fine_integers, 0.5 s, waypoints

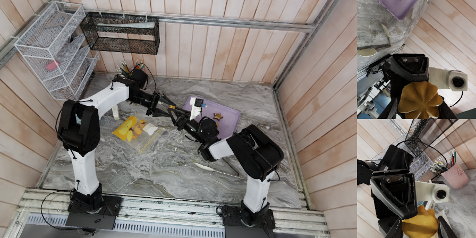R 364 23 197, 61 78 14, 65 -39 -65, 41. L 356 32 207, -19 -94 -28, 56 -34 75, 47. Camera -113 -22 842, 56 2 -83, 7 -100 2
36372,2346,19693,-15487,-1418,-12290,4091,35582,3188,20681,18451,4450,-5939,4681

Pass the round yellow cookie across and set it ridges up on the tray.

36340,2388,19697,-15475,-1423,-12293,3858,36351,3656,20276,18518,4677,-5723,3584
